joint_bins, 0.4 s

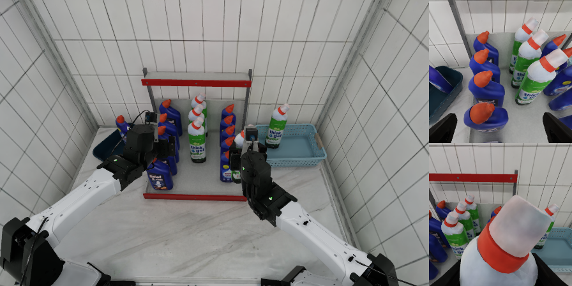R joints 43 69 56 3 35 6, 367 -148 329, 99 3 -15, 3 -100 0, 64. L joints -28 85 73 -16 -19 -11, 426 137 285, 89 -12 -44, -12 -99 2, 91. Camera -116 -57 900, 65 1 -76, 1 -100 0

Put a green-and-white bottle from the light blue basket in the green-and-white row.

158 155 145 126 168 144 65 163 131 126 136 169 147 254
